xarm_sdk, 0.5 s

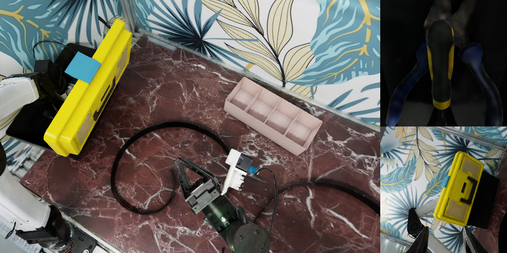R 278 65 266, 36 92 17, 34 4 -94, 41. L 296 496 18, 10 3 -99, 21 -98 -1, 4. Camera 166 -20 748, 36 21 -91, 48 -88 -1
right.set_servo_cartesian([277.9, 65.2, 266.5, -79.5, -17.5, -24.7])
right.set_gripper_position(376)
left.set_servo_cartesian([295.9, 496.3, 17.5, -179.6, -5.8, 11.8])
left.set_gripper_position(36)

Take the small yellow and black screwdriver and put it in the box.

right.set_servo_cartesian([277.9, 65.3, 266.6, -79.4, -17.5, -24.8])
right.set_gripper_position(381)
left.set_servo_cartesian([289.7, 492.5, 13.3, -180.4, -4.2, 10.5])
left.set_gripper_position(293)
